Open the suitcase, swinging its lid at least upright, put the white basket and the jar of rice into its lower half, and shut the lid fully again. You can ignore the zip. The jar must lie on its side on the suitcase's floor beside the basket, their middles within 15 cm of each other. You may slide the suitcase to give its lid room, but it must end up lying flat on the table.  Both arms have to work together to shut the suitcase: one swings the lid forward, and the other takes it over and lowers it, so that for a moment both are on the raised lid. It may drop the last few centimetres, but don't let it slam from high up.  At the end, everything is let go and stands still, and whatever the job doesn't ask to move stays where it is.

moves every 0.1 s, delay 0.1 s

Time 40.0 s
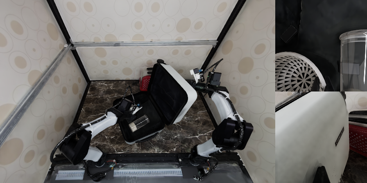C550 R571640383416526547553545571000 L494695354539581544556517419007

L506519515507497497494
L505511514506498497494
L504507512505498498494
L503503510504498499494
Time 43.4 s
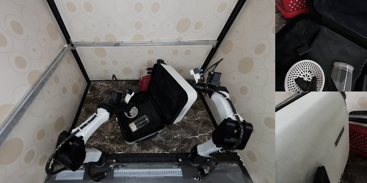C550 R571640383416526547554545571000 L492670362561563548574476438013

L513446515481487457500
R496497498 L513442518482487457500
R491494495500501500500 L511439520483486456500
R482489491 L511437521484486456494
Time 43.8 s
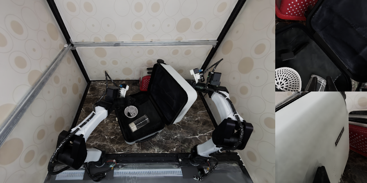C550 R571640383416526547554545571000 L493659367574547548566437460013

R473482487501499500500 L509436522484486457494
R462473482503497500500 L509437522484486457492
R457470480503496500500 L509438522484485457500
R455473480502497500500 L511440521486486460500
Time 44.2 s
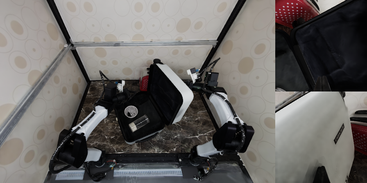C550 R563637379415527545552545572000 L495647374579526555540410484000

R456476481501498500500 L512442520488486463500
R460480484501500500500 L510451517492489471500
R464483487501501500500 L505457514495490477500
R471486491502503499500 L500467510499493485500
